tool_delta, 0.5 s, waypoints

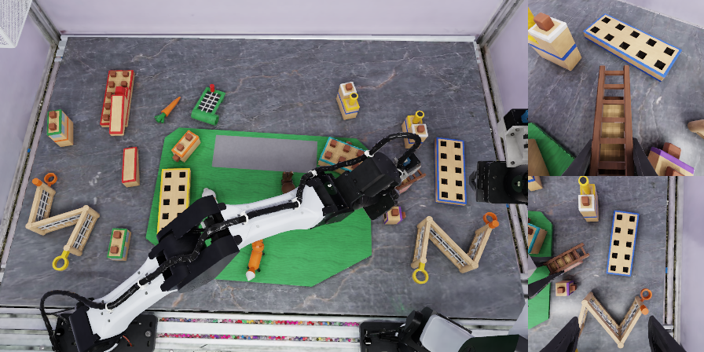R 388 665 259, 1 91 41, 100 0 -2, 61. L 257 818 305, 67 65 35, 47 -1 -88, 31. Camera 863, -2 93 38, 100 2 0

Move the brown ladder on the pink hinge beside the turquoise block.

R500500500500500500501 L502497500502501499469
